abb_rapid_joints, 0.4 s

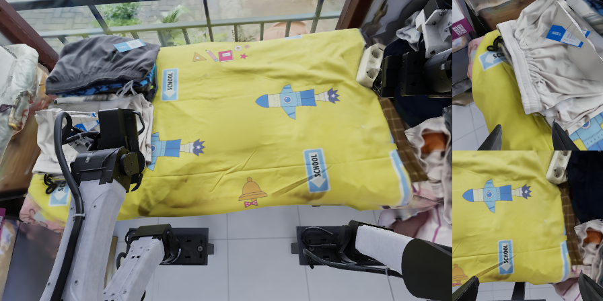R joints -14 78 99 -85 -5 -10, 275 -281 320, 46 -2 -89, -4 -100 0, 92. L joints 4 55 43 -53 -43 -47, 194 359 180, 26 70 -66, 90 -43 -10, 44. Camera -10 8 724, 38 9 -92, 0 -100 -9
T_ROB_R: MoveAbsJ [-13.9,77.9,99.2,-84.7,-5.2,-10.3], vmax, fine, tool0;
T_ROB_R: g_MoveTo 91.8;
T_ROB_L: MoveAbsJ [4.4,54.6,43.3,-53.5,-42.8,-47.4], vmax, fine, tool0;
T_ROB_L: g_MoveTo 44.3;

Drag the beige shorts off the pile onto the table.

T_ROB_L: MoveAbsJ [30.0,44.1,42.1,-49.9,-14.2,-38.4], vmax, fine, tool0;
T_ROB_L: g_MoveTo 45.1;
